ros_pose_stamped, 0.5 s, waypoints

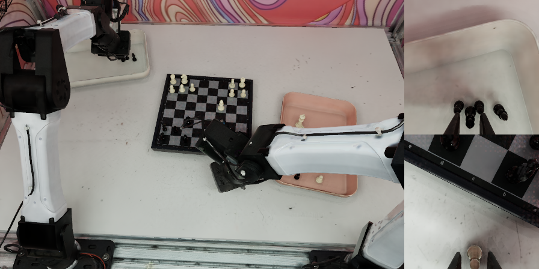R 193 -38 25, 32 14 -94, 39 -92 0, 24. L 571 287 42, 51 -1 -86, -2 -100 0, 17. Camera -126 1 708, 53 4 -85, 5 -100 -1
right_pose: {position: {x: 0.1932, y: -0.0378, z: 0.0247}, orientation: {x: -0.964, y: -0.198, z: -0.172, w: 0.037}}
right_gripper: {position: 0.0237}
left_pose: {position: {x: 0.5713, y: 0.2866, z: 0.0420}, orientation: {x: 0.965, y: -0.008, z: 0.262, w: 0.003}}
left_gripper: {position: 0.0168}

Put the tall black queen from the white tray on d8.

right_pose: {position: {x: 0.1916, y: -0.0387, z: 0.0243}, orientation: {x: -0.965, y: -0.198, z: -0.169, w: 0.038}}
right_gripper: {position: 0.0014}
left_pose: {position: {x: 0.5709, y: 0.2863, z: 0.0419}, orientation: {x: 0.965, y: -0.008, z: 0.261, w: 0.004}}
left_gripper: {position: 0.0160}
